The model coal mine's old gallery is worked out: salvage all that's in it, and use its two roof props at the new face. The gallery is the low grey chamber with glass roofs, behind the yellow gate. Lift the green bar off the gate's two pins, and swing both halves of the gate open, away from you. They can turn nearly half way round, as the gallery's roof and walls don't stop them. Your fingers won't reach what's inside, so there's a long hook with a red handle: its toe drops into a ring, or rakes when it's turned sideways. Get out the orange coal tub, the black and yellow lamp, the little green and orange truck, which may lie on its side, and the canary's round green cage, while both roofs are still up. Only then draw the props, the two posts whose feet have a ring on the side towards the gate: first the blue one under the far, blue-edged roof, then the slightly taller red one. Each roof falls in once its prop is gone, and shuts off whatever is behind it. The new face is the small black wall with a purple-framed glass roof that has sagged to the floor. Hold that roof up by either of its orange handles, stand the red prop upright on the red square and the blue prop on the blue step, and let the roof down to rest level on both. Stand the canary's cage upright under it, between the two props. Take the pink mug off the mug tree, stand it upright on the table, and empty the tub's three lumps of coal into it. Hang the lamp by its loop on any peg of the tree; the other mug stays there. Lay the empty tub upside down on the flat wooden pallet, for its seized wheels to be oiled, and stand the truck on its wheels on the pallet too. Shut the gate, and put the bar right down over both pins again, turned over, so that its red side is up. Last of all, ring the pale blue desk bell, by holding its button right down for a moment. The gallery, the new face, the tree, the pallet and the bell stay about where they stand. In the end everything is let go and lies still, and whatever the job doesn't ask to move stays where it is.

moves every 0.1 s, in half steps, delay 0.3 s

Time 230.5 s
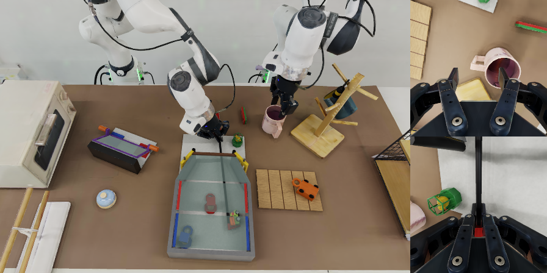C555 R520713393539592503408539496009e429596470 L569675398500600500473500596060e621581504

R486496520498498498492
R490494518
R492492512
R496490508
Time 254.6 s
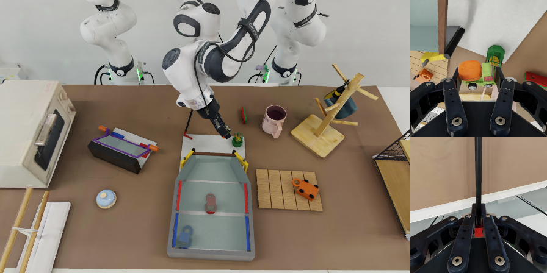C555 R501714479491600498403491521009e414580509 L527689384547588487470529591051e575595475

R512464460504496488492 L548478480462468526490
R528480450502498486492 L548478478462468526490
R542494446502500486492 L548478478462468526490
R554506444504500488492 L548478476462468526490
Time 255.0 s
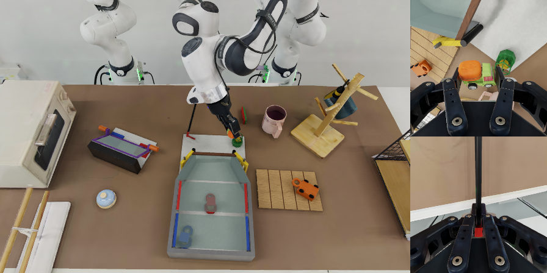C555 R502711476494600498402495517009e412580510 L532687381539590478454540579051e582589481

R562514440504500490492 L550480474462468526490
R570522435504500490492 L550482472462468526490
R575528429504498490492 L550482472462468526490
R558526446506500494492 L552486470462468528490
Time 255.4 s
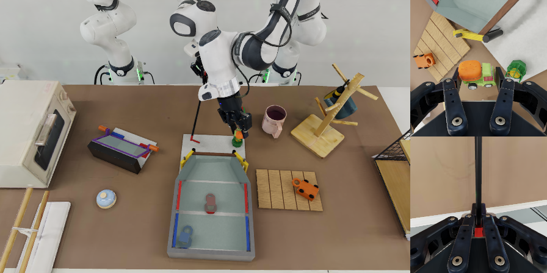C555 R506708469502600496401503516009e412580508 L538685377532588465437547562051e589585487

R542524464 L552486468462468528490
R528518478 L554490466462468528490
R520512486 L556492464462468526490
R514510488 L556496460462468526490
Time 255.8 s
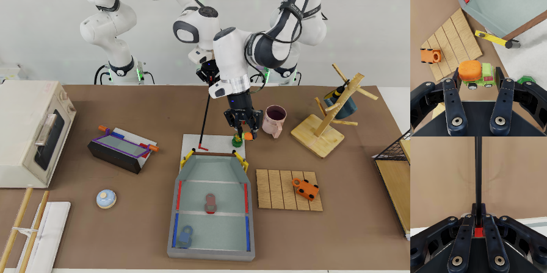C555 R514710462507600497402507516009e417581502 L544684373526583450421548538051e595583491

R512510488 L556500458462466528490
R512510488 L558504454462466528490
R512510488 L560508450462466528490
R512510488 L560512446462466528490
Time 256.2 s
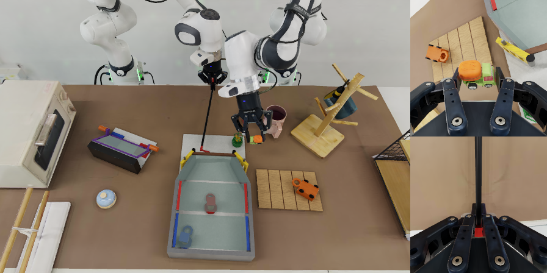C555 R514711461507600497402507516009e418582501 L550685370524576440412543519051e597582493

R512510490 L560518442462466528490
R508510492 L560526436462466526490
R506508496 L561534430462466526490
R502504498 L557550426466468522490
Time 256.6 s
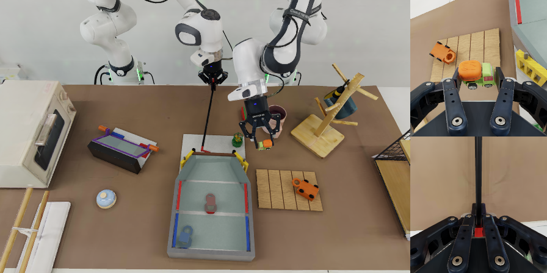C555 R515711461507600497401507515009e419582500 L558687366524566429405531496051e598582492

L555556424472472518490
L543544430478478510490
L533536430484484504490
L525526430488490500490
